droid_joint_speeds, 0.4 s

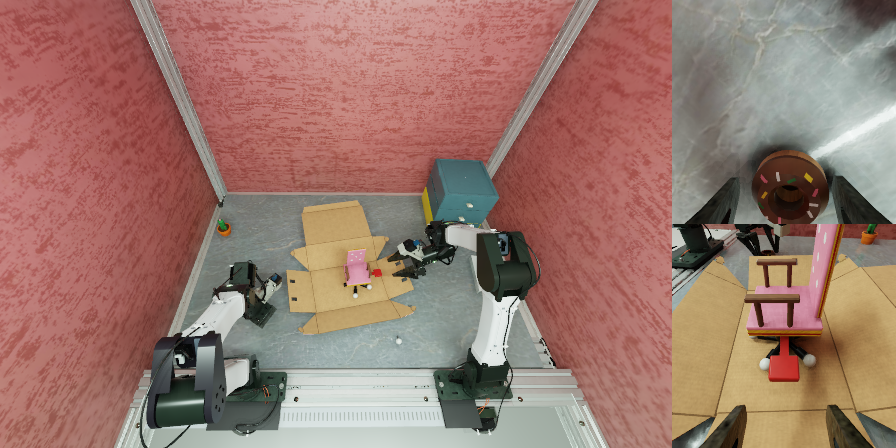R joints 4 120 76 -55 -66 -102, 334 -126 81, -14 90 -41, 99 16 1, 52. L joints 4 69 28 -34 4 39, 212 309 20, 26 -5 -96, -57 -81 -11, 67. Camera -130 85 869, 64 -2 -77, -1 -100 2

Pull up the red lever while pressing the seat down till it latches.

[0.00, 0.00, 0.00, 0.00, 0.00, 0.00, 0.44, -0.01, 0.00, 0.01, -0.01, -0.04, 0.02, 0.28]
